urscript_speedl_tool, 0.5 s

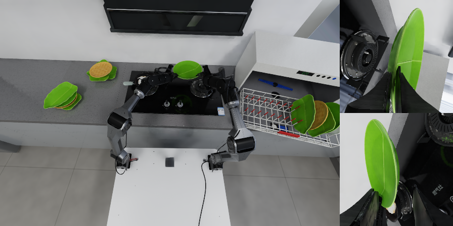R 182 615 570, -32 60 73, 27 80 -54, 40. L 41 659 632, 68 41 61, 25 -91 33, 6. Camera 865, 1 88 48, 100 -1 0

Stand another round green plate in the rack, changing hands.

speedl(in_tool([-0.015, -0.008, 0.015, 0.03, -0.02, 0.01]), a=5) # right
rq_move(152) # right
speedl(in_tool([0.000, 0.000, 0.000, 0.00, 0.00, 0.00]), a=5) # left
rq_move(255) # left
